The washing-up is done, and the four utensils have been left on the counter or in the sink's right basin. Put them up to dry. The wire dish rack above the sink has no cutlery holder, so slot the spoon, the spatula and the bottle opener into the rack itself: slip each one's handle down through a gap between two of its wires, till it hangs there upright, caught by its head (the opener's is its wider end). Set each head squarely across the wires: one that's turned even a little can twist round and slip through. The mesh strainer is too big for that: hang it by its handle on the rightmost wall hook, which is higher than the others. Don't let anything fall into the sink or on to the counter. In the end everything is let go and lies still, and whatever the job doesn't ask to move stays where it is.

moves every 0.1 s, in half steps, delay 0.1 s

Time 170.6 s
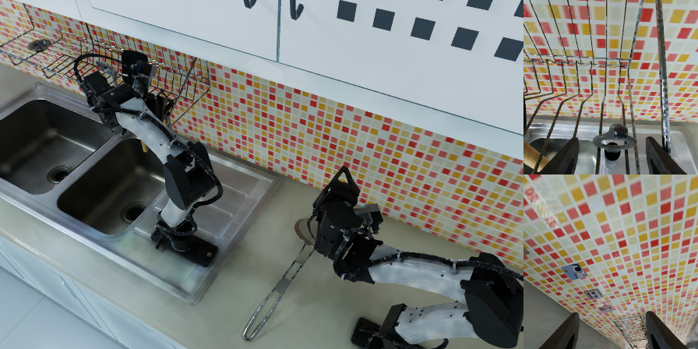C548 R543676405521496598471595510059 L429670466540537584591497458060

R500500500474506367500 L494488476513490494500
R502500499470508347500 L492486466517484495500
R502500499468508337500 L490484458517476504500
R502500499467508335500 L489482455517472508500
R502500499466508334500 L485468452516468517500
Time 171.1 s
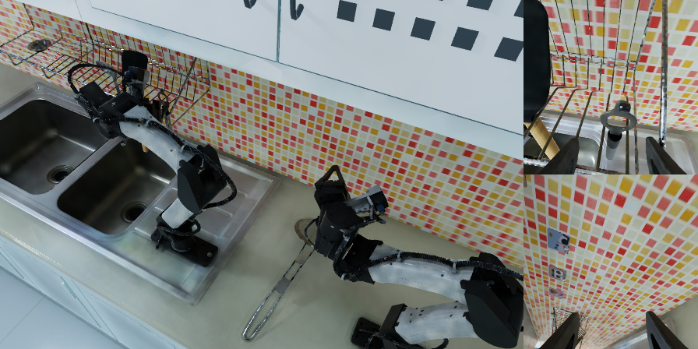C548 R543675406521496598546589493059 L426669461531532590595495469060

R502500499466508332500 L484452453514468522500
R502500499469508345500 L498430466511482521500
R502500499472506362500 L515408480509498520500
R502500499476506375500 L527392488510508524500
R502500499482504410500 L523424492507508516500
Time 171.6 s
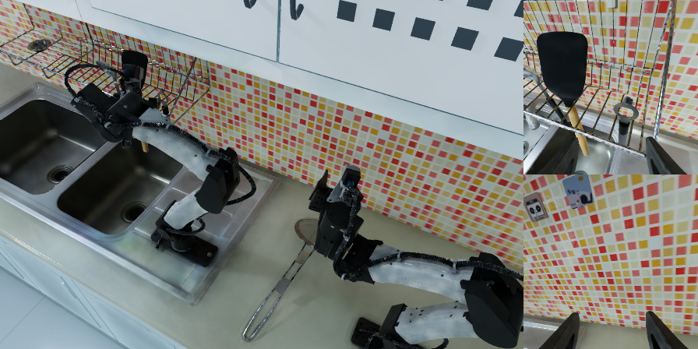C548 R542676406521496598597515479059 L423659454512529595599505486060

R502500499482504403500 L541444504509520511500
R502500499479506391500 L565450513512532512500
R502500499480504400500 L567446514513534514500
R502500499478506390500 L576450515516536512500
R502500499475506378500 L578458514517538510500
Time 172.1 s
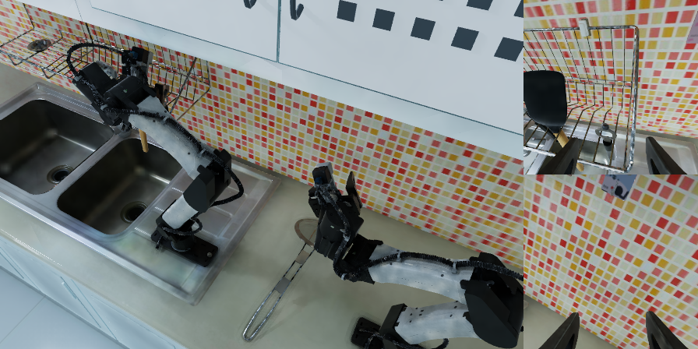C548 R542676406522496598586454479059 L431650456525528593596508472060

R502500499480506395500 L567466512515532509500
R495506498483498422500 L565480509513530505500
R488514499484492448500 L570490506512530503500
R486518497487488464500 L569494503512528503500
R479522496485482470500 L569492498514526503500
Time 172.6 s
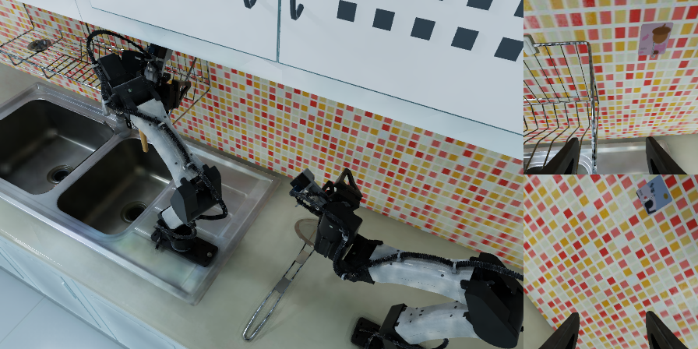C548 R542678406521497598550415487059 L447649458550525583585503447060

R473524492482476473500 L568492496516524502500
R473526492482476475500 L566492495516524502500
R469526489480474474500 L567484493519524498500
R467528490478472475500 L568476490521524497500
R469522489480474480500 L560474491521522497500
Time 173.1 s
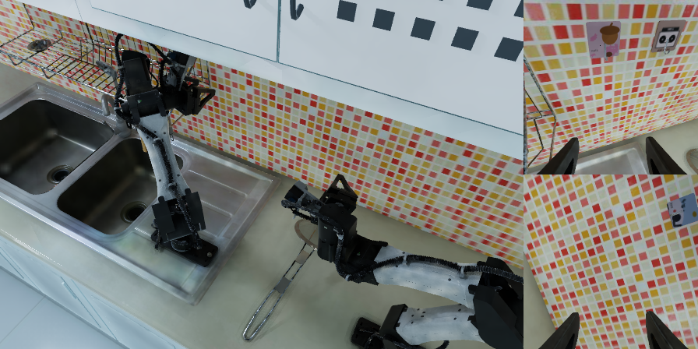C548 R540684405512506599534406502059 L463653456569523569571497429060

R470520487479474481500 L562464486524522496500
R469522485474472481500 L563460483525522493500
R472514486479476487500 L549462487524516494500
R473518483477474486500 L547458484525516493500
R472526482472472482500 L549456483526516491500
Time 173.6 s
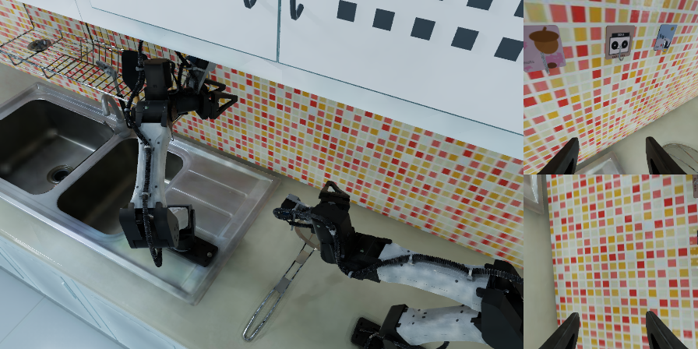C548 R536690403502520598516403519059 L477653451584518552553493416060

R471528478469470479500 L559458476526520489500
R469528474466470478500 L559456474527518486500
R473534473465470474500 L547452477528512483500
R472540471461470471500 L539452481528510483500
R473546468460470468500 L530450483526506484500
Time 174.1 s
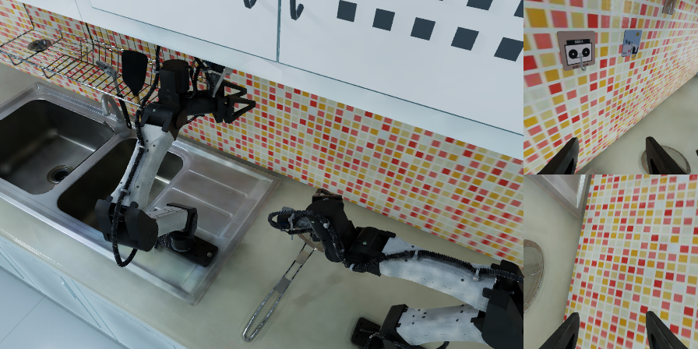C548 R532695400491538592498408538059 L490652446593513535536491407060

R475548467459470466500 L524450485526504484500
R478546464460470468500 L515454489524500485500
R479546463460468468500 L510458493522498486500
R481546461458468468500 L503458497523496488500
R482544460458470468500 L497458497523494488500
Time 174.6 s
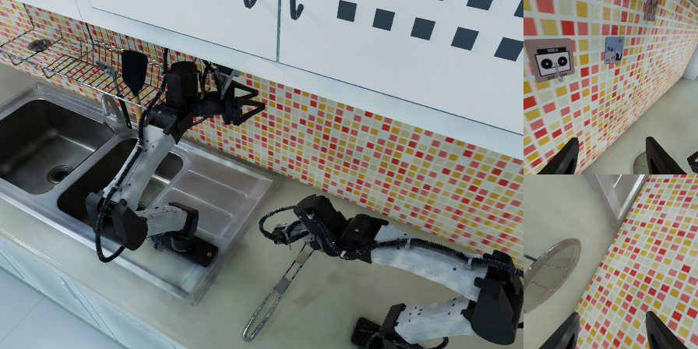C548 R529703395487561578472422556059 L496651443596509528529491405060

R484542459458470468500 L494460501524494490500
R486542458458472468500 L493464499522494490500
R490542458457472466500 L493464499522494490500
R492540458457472466500 L493464499522494490500
R495538459457472466500 L493464499522494490500
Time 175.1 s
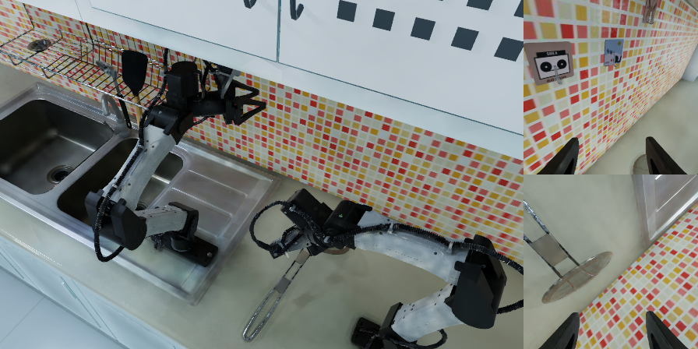C548 R525710390490580560449444566059 L496651443596508528529491405060

R498538461457472466500 L492464497522494490500
R503536466458474468500 L492464497523494492500
R505534467459476470500 L492464497523494492500
R509528470461478471500 L492462497523494492500
R510526474464480472500 L492462497523494492500
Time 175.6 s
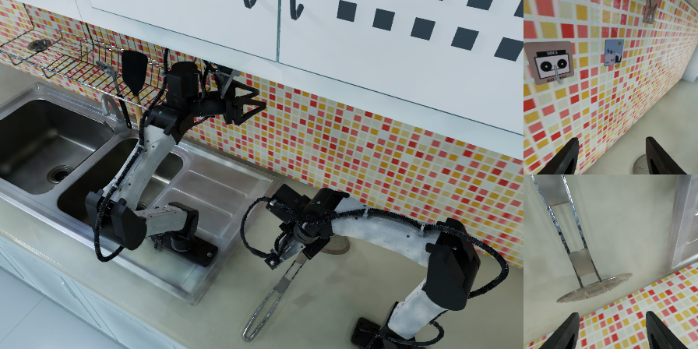C548 R523715386498591541431469566059 L496651443596508528529490405060

R512518477471486480500 L492462497523494492500
R515516478474488481500 L492462497523494492500
R515516478474488481500 L492462497523494492500
R513516481472488482500 L494464496523494492500
R513518481472488482500 L497470497518496492500
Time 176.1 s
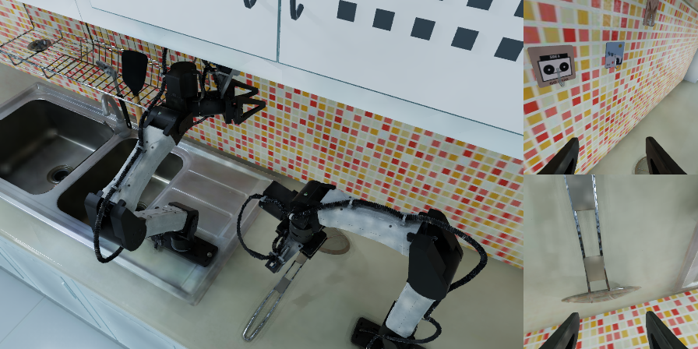C548 R522718384505595530423485562059 L496649443595506530530493405060

R515514480476490484500 L499480498513498494500
R515512480477492486500 L501490502507500497500
R515510480479494487500 L501494502
R514510483480496489500 L501496502
R514508483483496490500 L501498502
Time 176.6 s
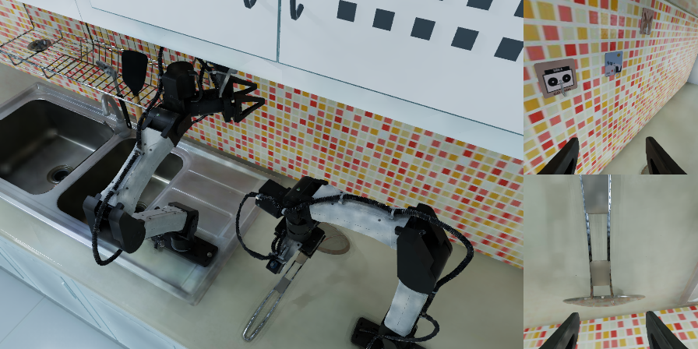C548 R522720384509597523420494559059 L495647442595502531531497405060

R514506483485498491500 L501496502
R514504483486498493500 L501498502
R512504484488500492500
R512504484488500492500
R512504484488500492500
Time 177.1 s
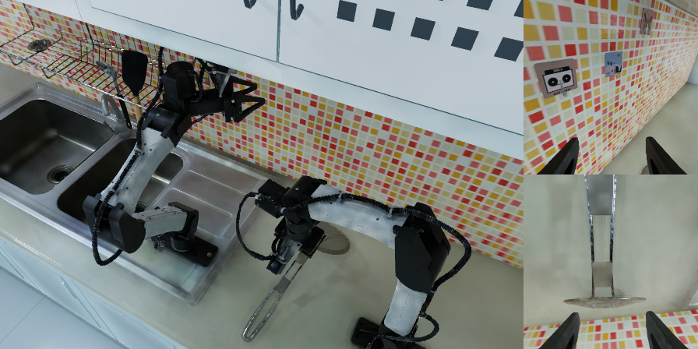C548 R523720384510597521419495558059 L495647442595502531531497405060

R513504485488500492500
R513504485488500492500
R513504485488500492500
R513504485488500492500
R513504485488500492500
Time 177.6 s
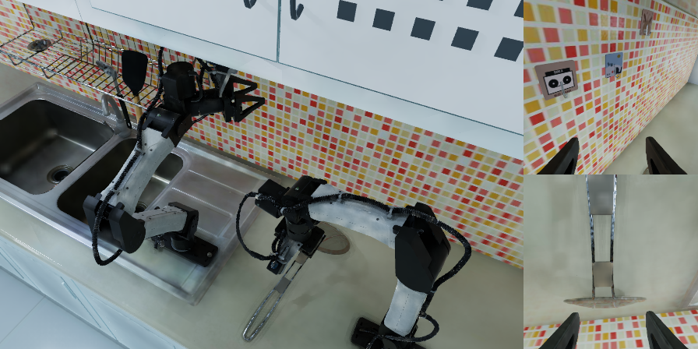C548 R523720384510597521419496558059 L495646442595501531531498405060

R511504486489500494500
R509502490492500497500
R506502493
R502500495
R503500497
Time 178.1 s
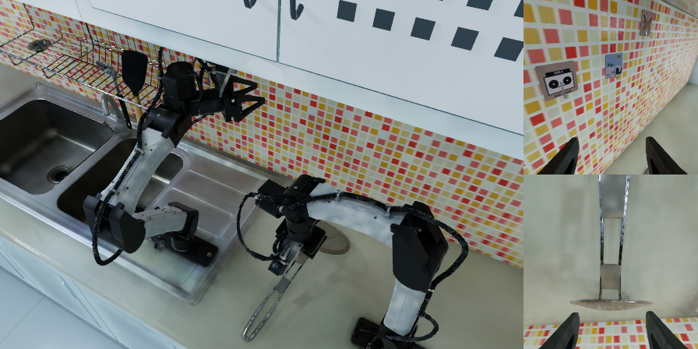C548 R524720382512598517419500558059 L495646442595501531531498405060

R503500497
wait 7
R496524502499502503500
R493546503498502505500
R493546503499502507500
R482550508503502512500
R473546512505502517500
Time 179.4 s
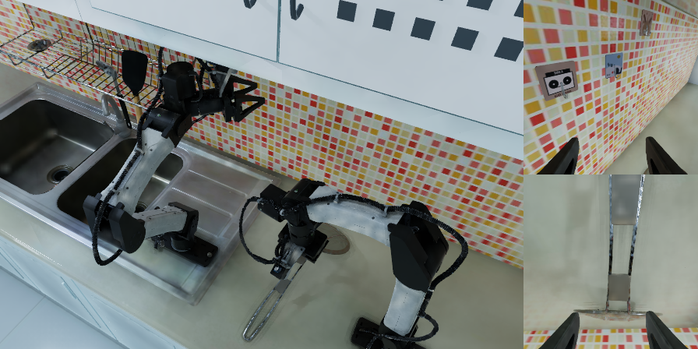C548 R526725381513598513419503559059 L495646442595501531531498405060

R473540512506502519500
R476534515507502516500
R477528517509504516500
R487524515507504510500
R494520511504502505500
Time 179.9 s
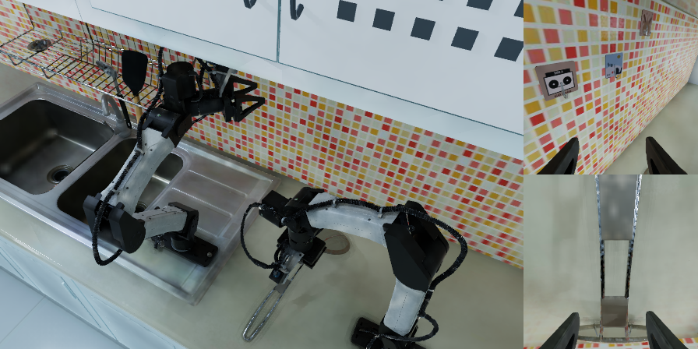C548 R524732381509599513420500559059 L495646442595501531531498405060

R494516511504502505500
R499516507504502500500
R502520505503502497500
R502518505
R503522507502502495500
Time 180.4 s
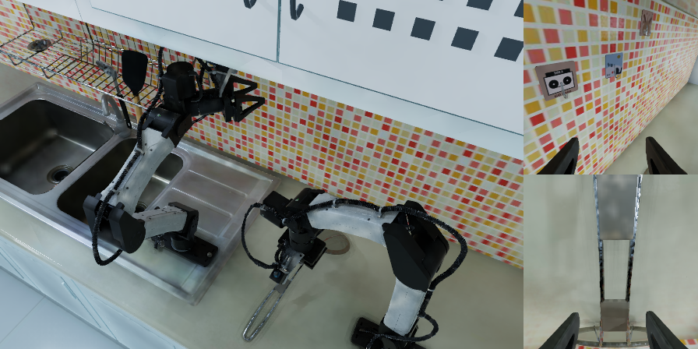C548 R525733382509599513420499560059 L495646442595501531531498405060

R501524508
R501522508
R501516508
R501514508
R501514508
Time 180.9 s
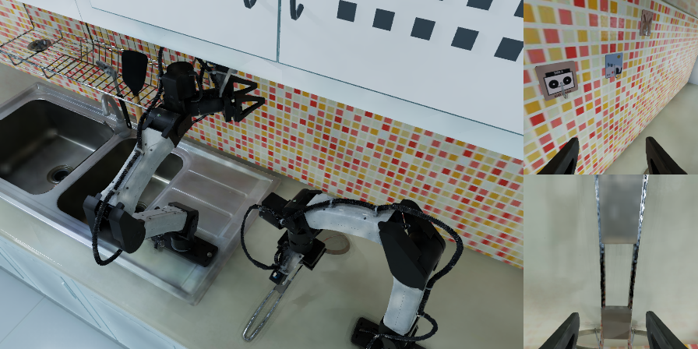C548 R525734382511599512420502560059 L495646442595501531531498405060

R501514508
R501512508
R501512508
R500510509
R498508510
R498508510
R498508510
R498508510
R498508510
R499508507
